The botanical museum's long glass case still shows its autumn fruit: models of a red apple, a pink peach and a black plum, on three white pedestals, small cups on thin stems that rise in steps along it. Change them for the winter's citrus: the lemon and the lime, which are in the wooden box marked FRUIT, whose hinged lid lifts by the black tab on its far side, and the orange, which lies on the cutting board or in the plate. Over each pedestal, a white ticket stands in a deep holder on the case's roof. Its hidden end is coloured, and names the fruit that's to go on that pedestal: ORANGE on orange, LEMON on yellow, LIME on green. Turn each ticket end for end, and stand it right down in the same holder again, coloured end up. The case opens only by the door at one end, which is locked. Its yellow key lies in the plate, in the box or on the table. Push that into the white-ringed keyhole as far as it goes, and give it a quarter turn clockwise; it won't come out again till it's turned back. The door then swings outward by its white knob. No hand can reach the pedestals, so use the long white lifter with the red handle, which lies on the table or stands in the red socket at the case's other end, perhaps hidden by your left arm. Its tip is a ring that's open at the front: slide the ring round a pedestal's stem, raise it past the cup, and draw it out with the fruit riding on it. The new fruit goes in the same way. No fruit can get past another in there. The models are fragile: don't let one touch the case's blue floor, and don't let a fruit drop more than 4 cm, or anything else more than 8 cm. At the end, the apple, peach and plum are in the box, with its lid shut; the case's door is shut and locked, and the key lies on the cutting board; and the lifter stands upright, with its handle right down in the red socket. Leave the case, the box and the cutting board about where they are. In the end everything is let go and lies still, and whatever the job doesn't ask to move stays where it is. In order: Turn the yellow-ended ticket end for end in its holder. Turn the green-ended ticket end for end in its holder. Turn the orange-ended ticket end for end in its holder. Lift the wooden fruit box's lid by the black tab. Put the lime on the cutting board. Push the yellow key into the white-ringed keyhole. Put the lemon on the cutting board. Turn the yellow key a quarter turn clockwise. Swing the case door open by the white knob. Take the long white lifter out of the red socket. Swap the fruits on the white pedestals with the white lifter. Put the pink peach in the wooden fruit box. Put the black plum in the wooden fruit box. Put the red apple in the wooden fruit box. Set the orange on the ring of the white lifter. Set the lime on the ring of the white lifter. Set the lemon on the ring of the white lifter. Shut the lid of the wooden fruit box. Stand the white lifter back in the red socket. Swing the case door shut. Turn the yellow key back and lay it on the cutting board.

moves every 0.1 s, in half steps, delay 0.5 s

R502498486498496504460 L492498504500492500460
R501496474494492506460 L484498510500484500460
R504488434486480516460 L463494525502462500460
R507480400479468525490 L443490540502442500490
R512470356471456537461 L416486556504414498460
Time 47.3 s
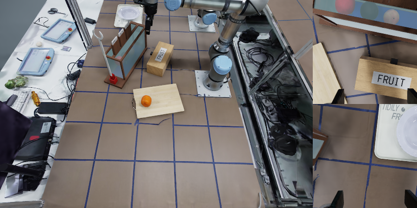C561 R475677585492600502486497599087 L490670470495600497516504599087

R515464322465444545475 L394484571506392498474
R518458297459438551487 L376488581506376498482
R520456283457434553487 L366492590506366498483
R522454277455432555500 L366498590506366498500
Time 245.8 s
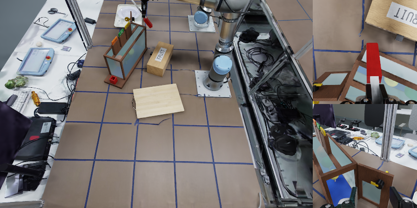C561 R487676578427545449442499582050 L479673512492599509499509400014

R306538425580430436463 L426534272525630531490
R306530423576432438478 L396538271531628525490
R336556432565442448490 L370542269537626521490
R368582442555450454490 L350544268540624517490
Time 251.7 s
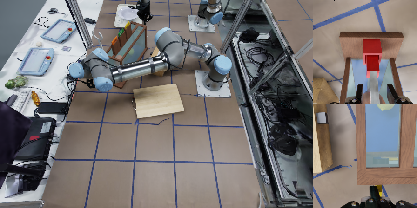C561 R479704535500600500407499537000 L422720423522577560406501533038

R492526516398566423524 L603434391482426496540
R490526516396570421512 L614444361472460493540
R488524518394570419512 L622454339464486487540
R485524520394572419500 L627458324460500485532
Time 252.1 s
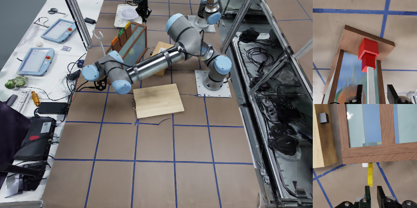C561 R478704543511598484412517545021 L424713417494578563401501489038

R483524520394572419500 L631460318455508481517
R481522523400568425500 L633458314455510481509
R479522523408564428500 L633456312455510481507
R481520521428552444500 L633456310455510481500
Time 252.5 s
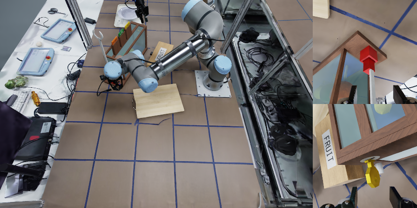C561 R478707545530576442438561548051 L435705405475582552410501457062

R482518516447542455500 L633456310455510481500
R486514512467528471500 L633456312455510481500
R490508508482518482500 L633456312455510481500
R494506504490510490500 L621458327460508483500
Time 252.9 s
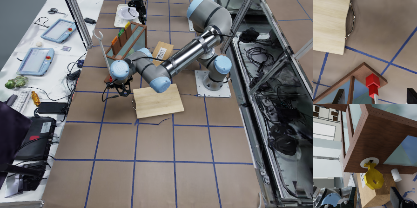C561 R477710547527532409475594525052 L450701384482591537409499458086

R498504502496504496500 L612462343462508483500
L587468376470506487500
L567474404476504491500
L544480437484502494500
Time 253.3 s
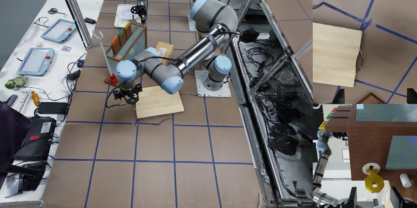C561 R476712549513503401498600503052 L466696362491597520408499462086

L527486461490502496500
L515490480
L510494490
L506496494
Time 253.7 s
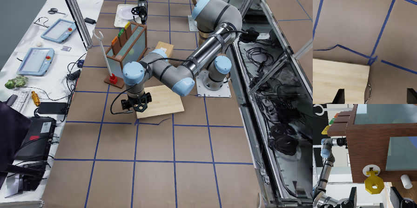C561 R475712549511500401500600500052 L479693343498600505406500465086

L504496496
L502496498
L502496498
hold
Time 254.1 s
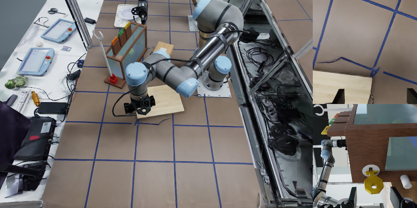C561 R475712549510500401501600500052 L483691337500600500406500466086

hold
hold
hold
hold
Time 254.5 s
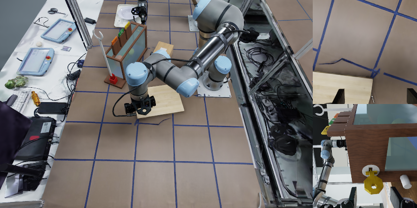C561 R475712549510500401500600500052 L483691336500600500406500466086

R504500486
R507500470498502500500
R512500444
R518500421
R516500424
R512500434
R507498456
R503498474
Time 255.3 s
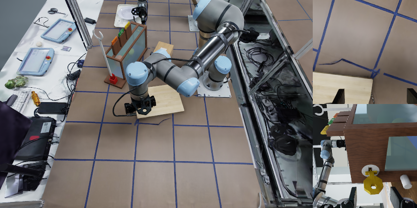C561 R476713548510500401501600500052 L483690336500600499406500466086

R502498486500502500460
R500498492500502500460
R500498494500502500460
hold
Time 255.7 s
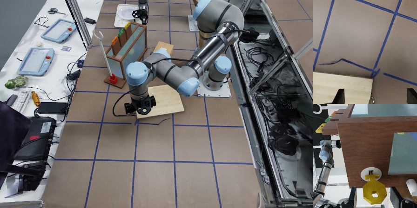C561 R477713539510499400501600499052 L483690336500600500406500466086

R500498498500500500462
R500498498500500500464
R496500500504500510464
R494500502509500522464
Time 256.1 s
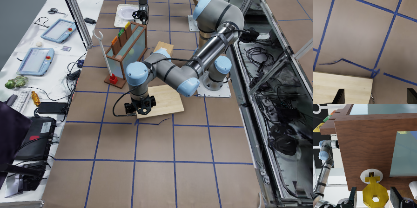C561 R478713537509499400501600499045 L483690336500600500406500466086

R492500502517500538490
R490502504521500549490
R492502504526500559490
R494500502528500565490
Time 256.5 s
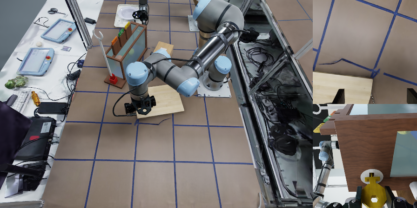C561 R478713537509499400501600499036 L483690336500600500406500466086

R496500502530500567490
R498500502530500569490
R498500502530500569490
R498500502530500571490
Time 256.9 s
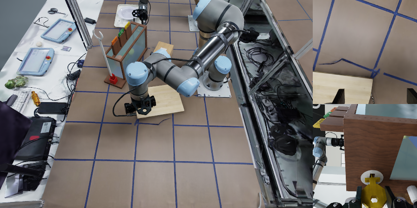C561 R477713537509506401488599505036 L483690336500600500406500466086

R498500502530500571490
R498502502530500571490
R498502502530500571490
R498502502530500571490
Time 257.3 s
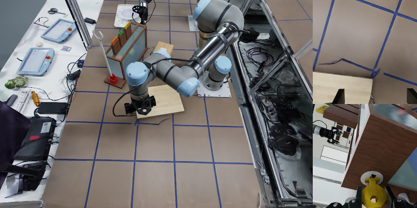C561 R477713537505520402461591516036 L483691336500600500406500466086

R498502504530502569490
R498500504530502569490
R498500504530502569490
R498502504530502569490
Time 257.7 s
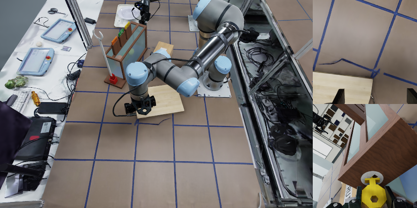C561 R476713537498532405436573526036 L483691336500600500406500466086

R496502504530500571490
R496504504530500571490
R496504504526500563490
R496504504523500553490
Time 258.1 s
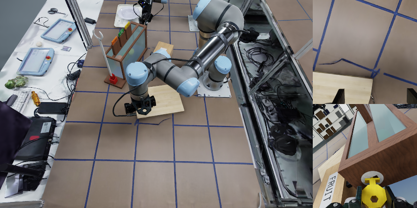C561 R476713537487541410419547534036 L483691336500600500406500466086

R496504502515502538490
R498504502511502524490
R500504510504502506490
R504504518498500492490
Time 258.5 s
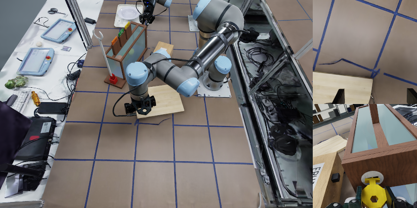C561 R476712537474546415409517538036 L483691336500600500406500466086

R515504544498500492490
R526504567498500494490
R528502573
R528502573
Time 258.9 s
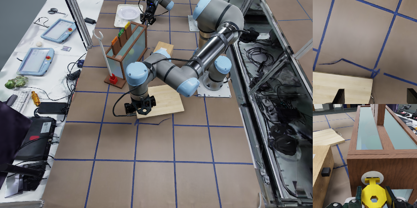C561 R476712538465547419408498538036 L483691336500600500406500466086

R520502555
R511502538
R505502522
R500502512
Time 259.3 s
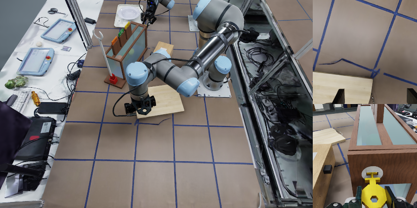C561 R478713541466547418408500538036 L483690336500600500406500466086

R498502508
R498502504
hold
hold
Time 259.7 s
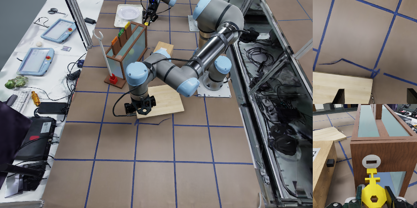C561 R481713548466547418408500538036 L483690336500600500406500466086

hold
hold
R516498492502504498490
R532494485504506498490
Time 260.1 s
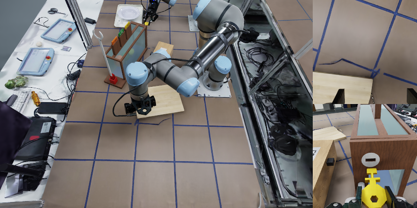C561 R481713549466547418408500538036 L483690336500600500406500466086

R577484466508514496490
R617474447512522496490
R650470412516526494490
R667468383520528491490
R660472346520522491490
R645476316520516493490
